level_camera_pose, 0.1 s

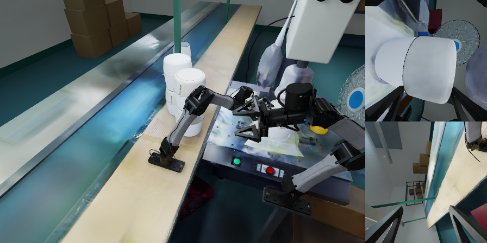R 178 433 493, -97 24 7, 24 97 3, 91. L 491 727 926, 95 30 -6, 30 -96 -1, 92. Camera 910, 0 65 76, 100 0 0
R544608373403524507524597503091 L623682482595530494530404499092

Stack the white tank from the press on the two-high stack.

R545608373403524507524597503092 L623681482597526495525403498092
